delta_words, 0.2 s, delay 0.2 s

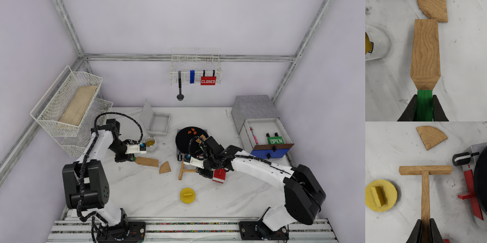R 84 791 365, -42 89 15, 21 -6 98, 11. L -242 780 422, 30 95 6, 9 3 -100, 17. Camera 890, 1 76 65, 100 -1 0

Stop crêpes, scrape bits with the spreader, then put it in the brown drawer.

R left 7 down 11 away 12 tipnear 3 ccw 6 tipright 3 close 11 L left 4 down 4 away 19 cw 11 tipleft 1 close 17
